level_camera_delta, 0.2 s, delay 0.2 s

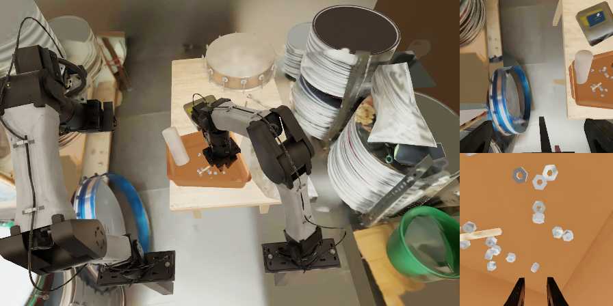R -32 793 460, 4 100 -9, 87 0 50, 23. L -335 527 428, -2 88 47, 100 -2 8, 92. Camera 833, -1 84 54, 100 1 0

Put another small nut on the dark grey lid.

R501502497500500499501 L500500500500500500500
